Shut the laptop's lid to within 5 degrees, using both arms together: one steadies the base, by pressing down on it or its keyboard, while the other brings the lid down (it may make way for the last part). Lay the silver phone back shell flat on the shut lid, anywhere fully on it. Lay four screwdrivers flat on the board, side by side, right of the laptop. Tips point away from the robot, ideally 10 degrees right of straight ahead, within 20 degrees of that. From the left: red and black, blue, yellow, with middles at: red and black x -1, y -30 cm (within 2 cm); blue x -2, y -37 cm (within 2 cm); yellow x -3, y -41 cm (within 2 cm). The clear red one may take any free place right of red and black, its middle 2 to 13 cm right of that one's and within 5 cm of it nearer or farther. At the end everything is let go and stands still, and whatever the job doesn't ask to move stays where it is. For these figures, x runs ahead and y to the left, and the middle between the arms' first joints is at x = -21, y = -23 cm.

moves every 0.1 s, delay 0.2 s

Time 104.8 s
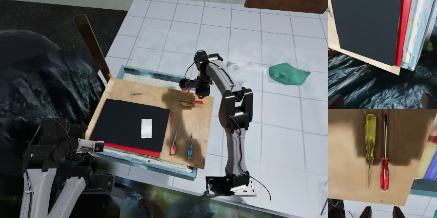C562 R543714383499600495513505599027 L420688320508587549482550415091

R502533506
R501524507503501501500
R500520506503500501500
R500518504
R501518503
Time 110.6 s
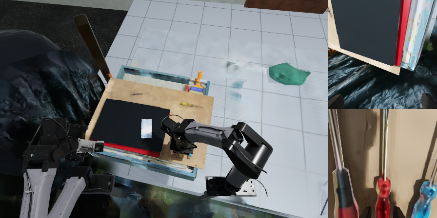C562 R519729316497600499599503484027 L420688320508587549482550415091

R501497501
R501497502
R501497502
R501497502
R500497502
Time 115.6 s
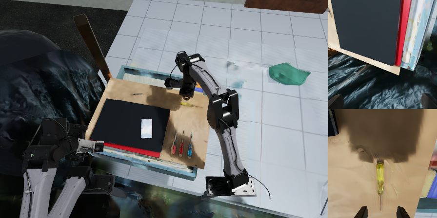C562 R525713381499600495523505597037 L420688320508587549482550415091

R495532505504500501500
R494528507505500502500
R494521508505500502500
R494517507504500502500
R495514506503500501500
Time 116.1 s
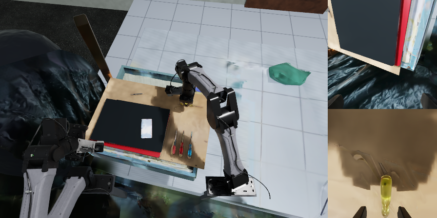C562 R525725379500600493523507597038 L420688320508587549482550415091

R496513504
R497513502
R498511500
R498510500
R498509499
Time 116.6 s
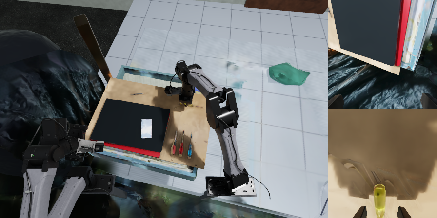C562 R525727381499600495523505597038 L420688320508587549482550415091

R498509499501500500495
R498508499501500500495
R498504500501500500490
R497500502501500500490
R498499502501500500490
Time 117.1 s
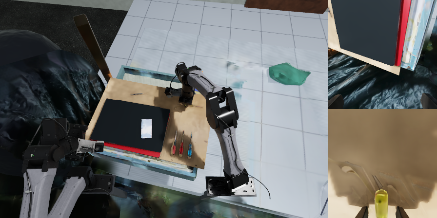C562 R525730380499600495523505597033 L420688320508587549482550415091

R498499501500500500490
R499499501500501500490
R500498501500501500491
R500498501501501500493
R500497501501501500493
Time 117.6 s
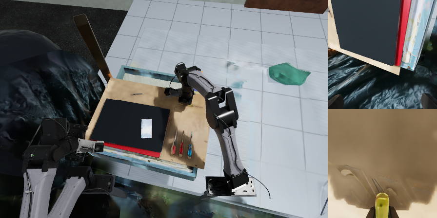C562 R524730381499600495522505597015 L420688320508587549482550415091

R500498501501500500495
R500498501501500500495
R500498501501500500505
R500498501
R500498501
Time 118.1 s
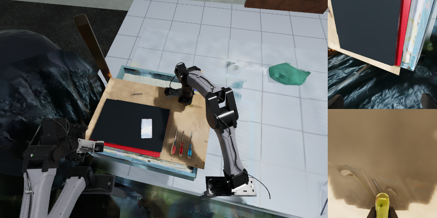C562 R524730381499600495523505597014 L420688320508587549482550415091

R500498501
R500498501
R500498501
R500498501
R500498501
hold
R500498501
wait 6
R500485500
R500471500
R501457489500493500500
R503446477500486500500
R507454451498470499500
R511469431497457498500
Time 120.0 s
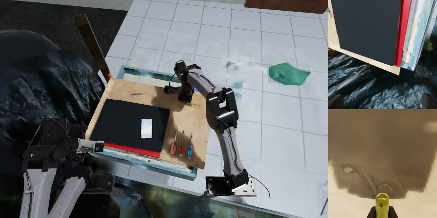C562 R523725381498600498521503598014 L420688320508587549482550415092

R513488418496447497500
R510497424499443499500
R509499431501441500500
R508497434502440501500
R507496435502439502500
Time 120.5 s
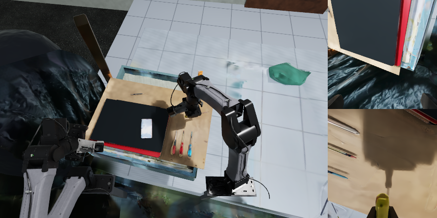C562 R528715351501600493471507595014 L420688320508587549482550415092

R508497433502439501500
R509502436501447500500
R509506440500456500500
R509513452499470499500
R508517460499481499500
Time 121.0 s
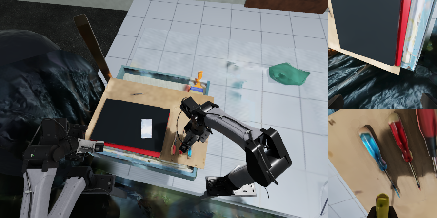C562 R532714321502600498416503555014 L420688320508587549482550415092

R506523474499489499500
R504526484499494499500
R503525494499497499500
R501523499
R501520499
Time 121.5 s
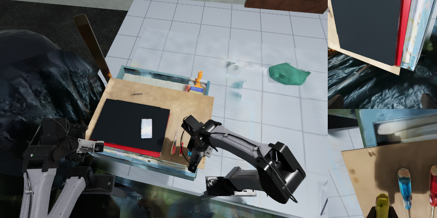C562 R535721308502600498407503537014 L420688320508587549482550415092

R503519498498498498500
R504515497498498498500
R504513496498498498500
R505510495497498497500
R506508494497498497500
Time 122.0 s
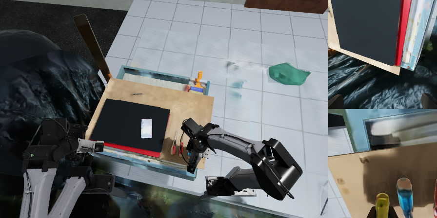C562 R534727309500600500407500537014 L420688320508587549482550415092

R506507494496498496500
R507507493496498496500
R507507493496498496514
R507506493496498496510
R506505494497498497506
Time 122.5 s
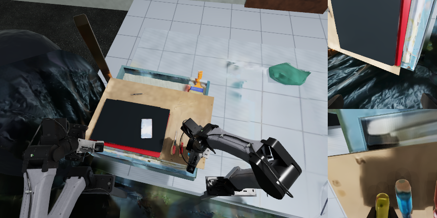C562 R534728309500600500407500537016 L420688320508587549482550415092

R506503495497498497500
R504502496498499498500
R504501497
R503500497
R503500497
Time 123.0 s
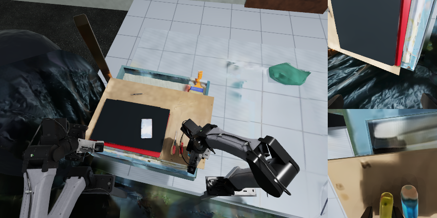C562 R535729308502600498406502535024 L420688320508587549482550415092

R503500497
R502500498
R502500498
hold
hold
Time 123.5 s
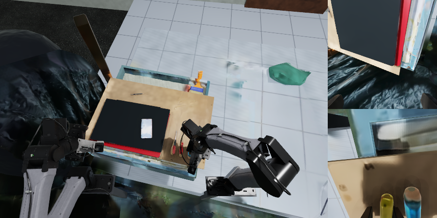C562 R535729307503600497406504535024 L420688320508587549482550415092

hold
hold
R499487501
R500474501
R497457504501500501508
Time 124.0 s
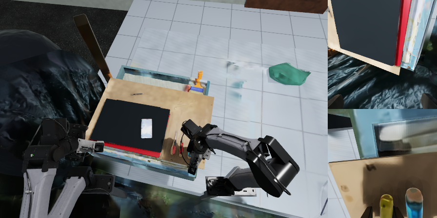C562 R536729307503600497406504535024 L420688320508587549482550415092

R493443511503500502508
R491443514502500502522
R494450512500500501518
R495456511499500500528
R496459511499500499519
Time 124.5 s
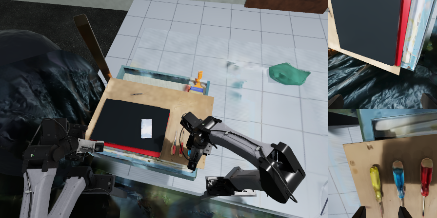C562 R534714310503600498406503534044 L420688320508587549482550415092

R495463512499500499523
R496467512499500499514
R497472510499500499516
R498476509499500500509
R498482507499500500508
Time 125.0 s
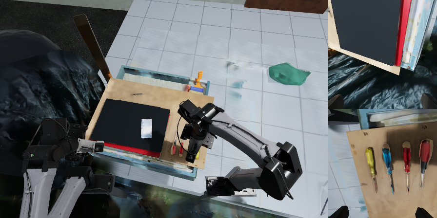C562 R531700314503600498406503534083 L420688320508587549482550415092

R499486506
R498490505
R498492506
R497494506
R497494507
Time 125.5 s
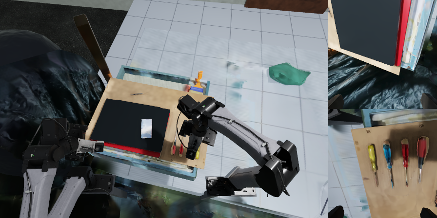C562 R531696315504600496406505534092 L420688320508587549482550415092

R496494507
R496494507
R496495506
R498497503
R499499501
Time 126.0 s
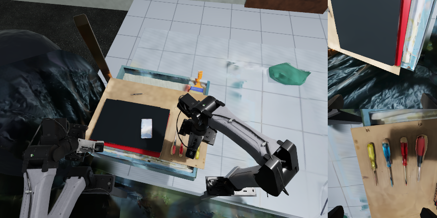C562 R531695316504600497406505534092 L420688320508587549482550415092

hold
hold
hold
hold
hold
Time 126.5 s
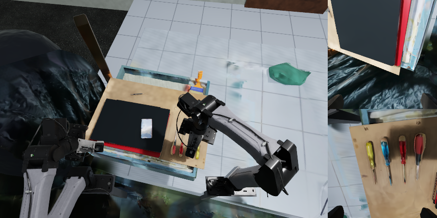C562 R530694316504600497406504534092 L420688320508587549482550415092

hold
hold
hold
hold
hold
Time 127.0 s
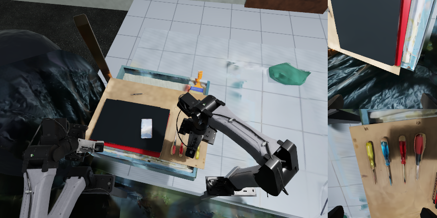C562 R530694316504600497406504534092 L420688320508587549482550415092

hold
hold
hold
hold
hold
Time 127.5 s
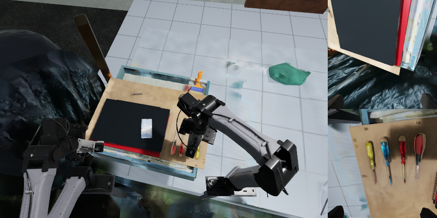C562 R530694316504600497406504534092 L420688320508587549482550415092

done
